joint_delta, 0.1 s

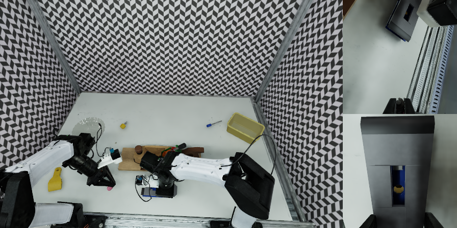R joints 63 98 63 -48 -2 -26, 137 -19 42, 0 9 -100, 100 -2 0, 52. L joints -3 76 42 -71 42 60, 135 187 94, -23 -66 -72, -76 -34 56, 10. Camera -110 -51 817, 65 2 -76, 4 -100 1

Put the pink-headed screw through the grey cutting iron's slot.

R498506488524494504459 L500500500500500500490
